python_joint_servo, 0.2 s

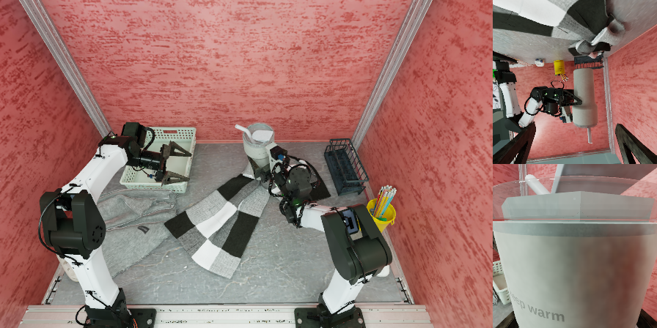R joints 18 98 45 64 -16 -5, 446 -112 267, 82 55 17, 53 -83 14, 86. L joints -3 110 98 -58 65 -102, 402 129 243, 9 -91 -41, 99 3 14, 94. Camera -130 -65 887, 64 0 -76, 0 -100 0
right.servo_j([0.315, 1.709, 0.778, 1.115, -0.273, -0.089])
right.gripper.move(0.086)
left.servo_j([-0.055, 1.923, 1.707, -1.019, 1.131, -1.782])
left.gripper.move(0.094)

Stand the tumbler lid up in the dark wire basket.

right.servo_j([0.273, 1.659, 0.769, 1.314, 0.098, -0.122])
right.gripper.move(0.066)
left.servo_j([-0.048, 1.931, 1.675, -1.031, 1.030, -1.787])
